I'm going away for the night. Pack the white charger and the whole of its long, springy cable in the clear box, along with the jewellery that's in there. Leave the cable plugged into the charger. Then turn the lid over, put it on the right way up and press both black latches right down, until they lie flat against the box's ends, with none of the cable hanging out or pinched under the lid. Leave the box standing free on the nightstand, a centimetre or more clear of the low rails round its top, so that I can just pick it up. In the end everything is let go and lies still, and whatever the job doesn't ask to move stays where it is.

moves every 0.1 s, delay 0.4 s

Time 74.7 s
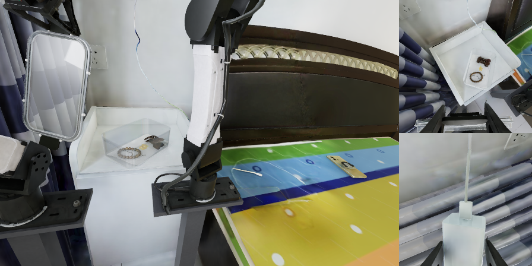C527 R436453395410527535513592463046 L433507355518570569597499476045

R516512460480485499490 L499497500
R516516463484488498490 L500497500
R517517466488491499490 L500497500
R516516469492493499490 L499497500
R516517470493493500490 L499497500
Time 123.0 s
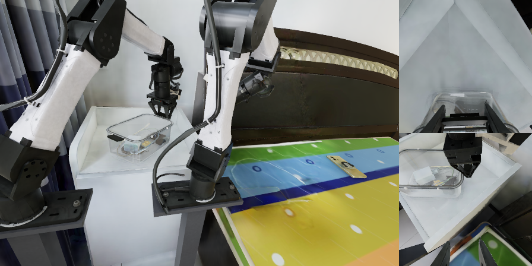C527 R514553397434569529540500592031 L473575418509599510590496457045

L498502494
L497502495
L497502495
L498502494
L498499495
L497495496
L498495497
L499496498
L499496498
L499496498
L500497498
L500497498
L499497498
L499497498
L499497498
L499497498
L499497498
L499497498
L499497498
L499497498
L499497498
L500497498
L500497498
L499497499
L499497499
L499497499
L499497499
L500497499
L500497500
L501497501
L501497502
L501497502
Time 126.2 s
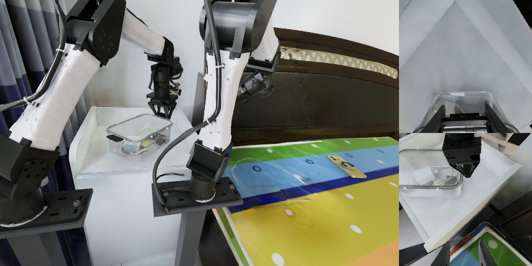C527 R514553397434569529540500592031 L473575418509599510590496457045

L500497502
L500497502
L501497502
L501497501
L501497502
L501497502501500500522
L501497502501500500522
L501497502502500500515
L500497503
L500497501
L500497501
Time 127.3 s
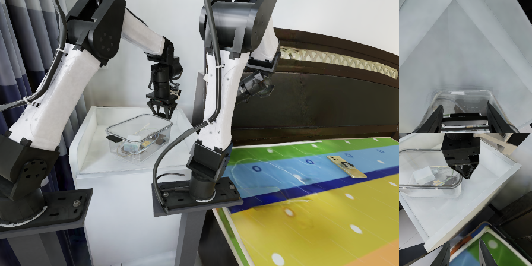C527 R514553397434569529540500592031 L473575417509599509590496457066

L500483503
L501469505
L502462506503502500517
L502465507504504499517
L497478497504512501507
L494488489504519502500
L490492480504524503500
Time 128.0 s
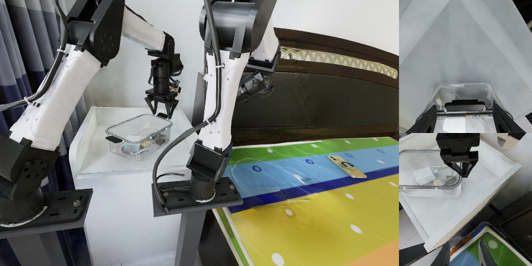C527 R514553397434569529540500592031 L473568417508599508590496457075

L488487477506526502500
L488482477508528501500
L488482476508528501500
L487486476507529502500
L487488475506529503500
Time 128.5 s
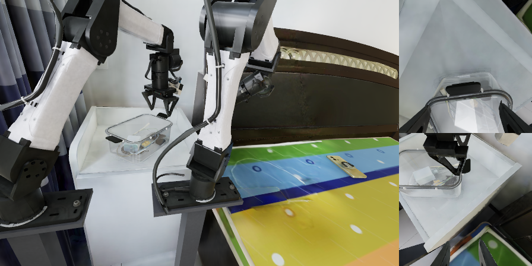C527 R514553397434569529540500592031 L470567412506600505581498442082

L488489475506529503500
L488490476506529502500
L488490476506528502500
L488491476506529502500
L488491476506529502500
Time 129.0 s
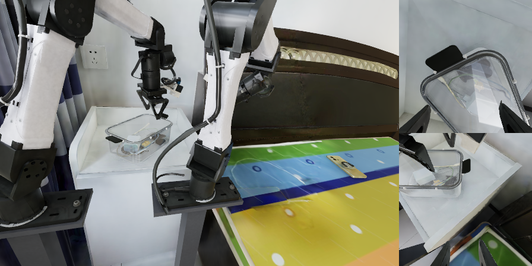C527 R514553397434569529540500592031 L465565401506600507554503416082

L488491475506529502500
R485501500495499494540 L489492475506529502500
R470502500490499488540 L489493475506528502500
R474501498491500489529 L493494484505521501500
R474503494487504486512 L493495484505521501500
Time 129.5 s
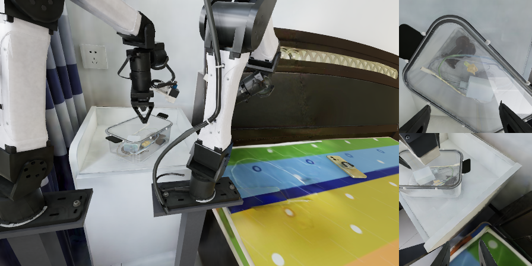C527 R514553397434569529540500592031 L460564392506599508525507404082

R471508495485505483506 L491496481505522502500
R477507496487504486500 L492496483504518501500
R479506499487506484500 L492494484505519501500
R475504505487506481500 L491496481505521501500
R480502507491505485500 L492497484504517501500
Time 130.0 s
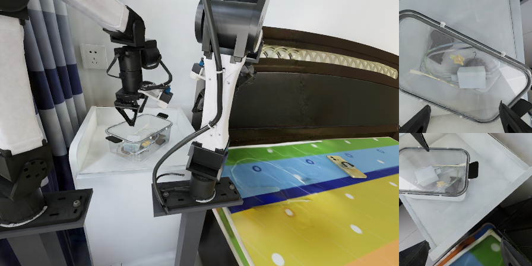C527 R501553397443580518534503594082 L456563383506599509493510401082

R482504511490507483500 L492496484504518501500
R478505515490505481500 L491498482504520501500
R479504513492504484500 L491498484504517501500
R481505515492505483500 L495497491503511500500
R479502518491504482500 L497498495502506500500
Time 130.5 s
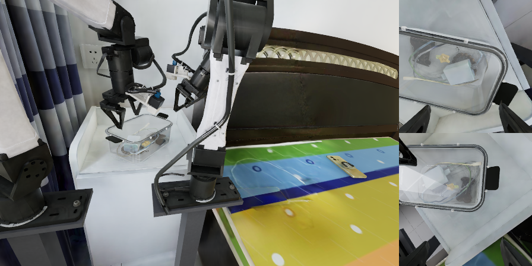C527 R491554397456590506535511593082 L453562377506599511472512405082

R478502520493503484500 L498500496501503499500
R481505518494503484500 L498500496
R485503516495503485500 L498500496
R484503516496501486500 L498500496
R487504513497501488500 L498500496
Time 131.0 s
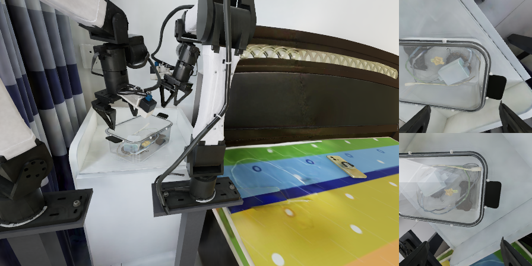C527 R478555404476597491538518590082 L451562374507599512457514411082

R492503510499501491500 L500498497
R495505505501501494500 L501498498
R497507501502500496500 L501498498
R496509499501499496500 L501498498
R497511497501499496500 L501498498
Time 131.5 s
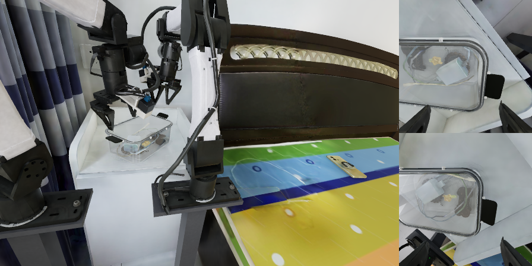C527 R472556409489598482542521588082 L451562373506599512456513411082

R497514496500499496500 L500498498
R498515495499499496500 L501499498
R499512495500499497500
R500510496500499497500
R501507496500499497500
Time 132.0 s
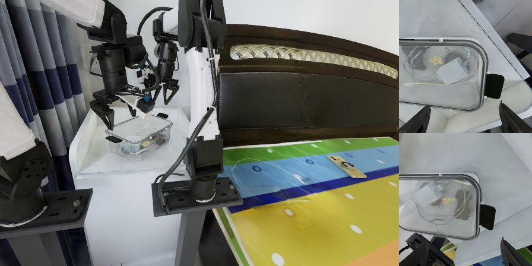C527 R470557409490598483544519588082 L451562373507599512456514411082

R500505497500499497500
R500505497500499497500
R500505497500499497500
R500505497500498497500
R500505497500498497500
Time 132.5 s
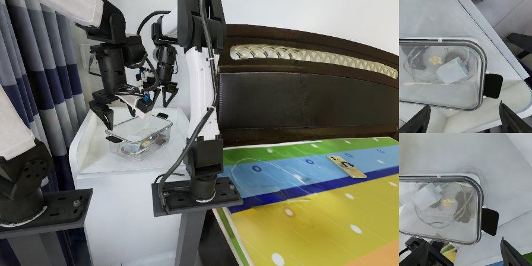C527 R469559409491598483544519588082 L451562373507599512457514411082

R501505497500499497500
R502505498
R501505498
R501504498
R501504498
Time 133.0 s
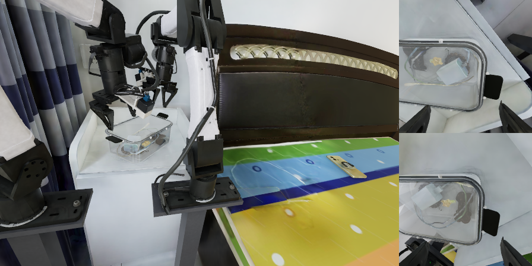C527 R469559409491598483544519588082 L451562373508599512457515411082

R501504498
R501504498
R501504498
R501504499
R501503500
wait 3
R500510499497500501500 L499509499503500499500
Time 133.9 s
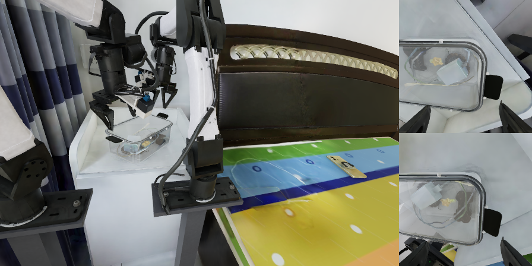C527 R469560408493598483544518588082 L451562373508599512457515411082

R499518499494500503500 L499517498506500498500
R499524498491500504500 L497522496507500497500
R498525497489499506500 L497522496507500497500
R498519496489500507500 L499519498506500497500
R498515495490500508500 L500516500506500497500
R496512492491500507500 L502513504504500497500
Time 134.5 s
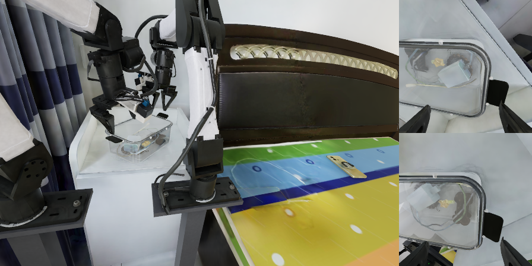C527 R469565408494598479543521588082 L451566373511597520457523413082

R494510489493500507500 L503511507502500498500
R493507487495500506500 L505507509
R492504487496500505500 L505507509
R493500489497500504500 L505506508
R491497490498500504500 L506503510
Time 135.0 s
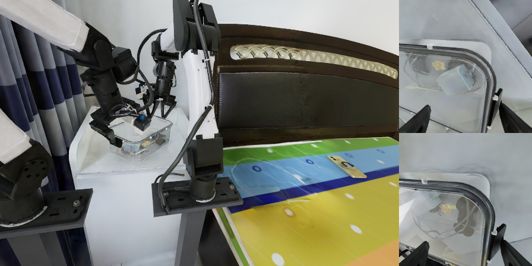C527 R469571406489595470542532585082 L452572374516594530459534415082

R490497487498500504500 L507501513
R489498485498500504500 L507500514
R489498484497500504500 L508500515
R489498485497499503500 L508499515
R489499485496499503500 L507498515
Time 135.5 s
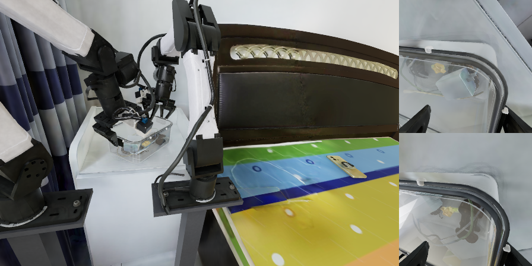C527 R469573404488594469542533584083 L452575375515595529459532415082

R489499485496499503500 L507498515
R489499485495499503500 L507498514
R489499485495499503500 L507498514
R489499485495499503500 L507498514
R489499485495499503500 L507499514
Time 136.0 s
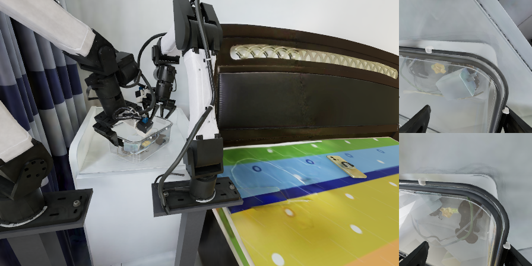C527 R469573405487595471543532585083 L452575376515595528459532415082

R489499485495499503500 L507499514
R492498492495499503500 L504498507
R495496498495499503500 L500496501
R498494505496499503500 L497495494
R501491512497499503500 L495492488
R502481516502499502500 L493484485497500501500
R503472518508500502500 L492480484492500504500
R502460514514500500500 L496465494489500505500
R502448508519500498500 L501448506491500505500
R500435506524501498500 L503444511490500506500
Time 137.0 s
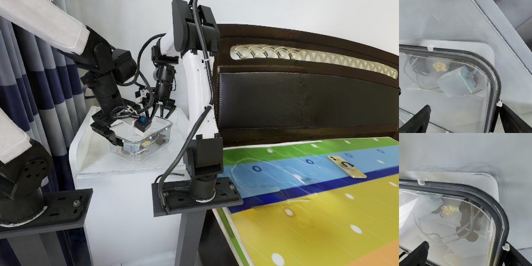C527 R469572405489594467542535584083 L451573372515595528459531415083

R497430504526501498500 L502446509488500507500
R498450503518501498500 L502465510493500505500
R501471504511502499500 L503482512
R503486504505502499500 L500494507
R502489503504501500500 L500496506
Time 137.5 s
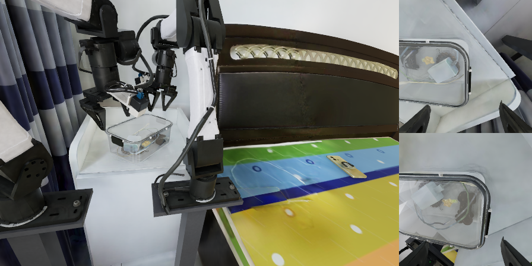C527 R469557407492599486542516589083 L448555366506600505457507410082

R501489502503501501500 L500496506
R501489502503501501500 L500496506
R500489502503500501500 L500496506
R500489502503500501500 L500496506
R500489502503500501500 L499497504
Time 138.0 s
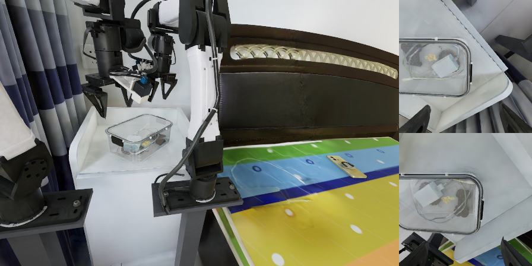C527 R469552407494600493543509590083 L449552368505600504457506410082

R500489502503500502500 L499498502
R500489502503500502500 L499498501
R500489501503500502500
R500489501503501502500
R500489501503501502500
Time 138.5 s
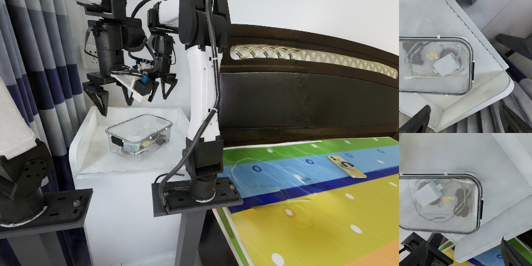C527 R469552408494600493543509590083 L449551369504600504457505410082

R500489501
R500489500
R500489500
R500489500
R500489500
R500489500
R500489501
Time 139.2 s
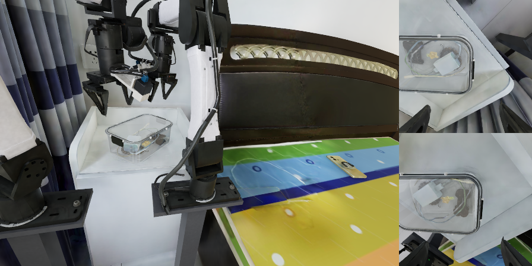C527 R469552408494600493543509590083 L449551369504600504457505410082

R500489501
R500489501
R500489501503500502500
R500489501503500502500
R500491501
R499492502
R500493502
R499493502
R499493502
R500493502
R500493502
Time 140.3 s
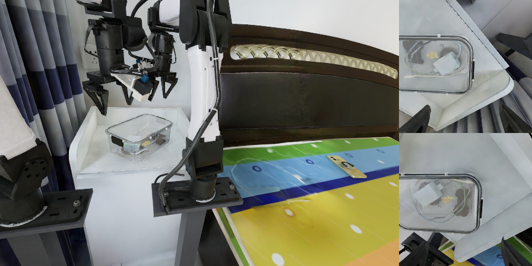C527 R469551407494600494543508590083 L449551369504600504457505410082

R499493502
R500493502
R499493502
R499493502
R499493502
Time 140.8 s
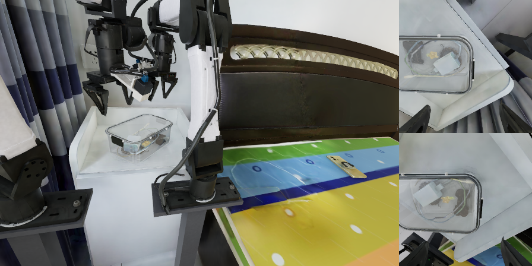C527 R469551407494600494543508590083 L449551369504600504457505410082

R499493502
R500493502
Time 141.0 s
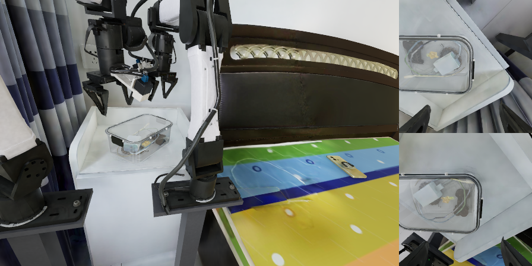C527 R469551408494600494543508590083 L449551369504600504457505410082

done
